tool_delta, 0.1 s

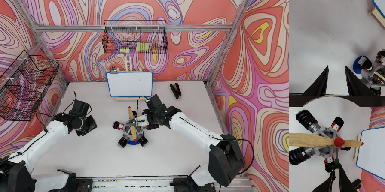R -8 711 415, -48 81 35, -21 -49 85, 9. L -291 754 393, 10 93 36, 85 -27 46, 37. Camera 881, 0 77 64, 100 0 0

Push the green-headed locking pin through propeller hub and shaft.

R486502498500500496491 L500500500500500500499
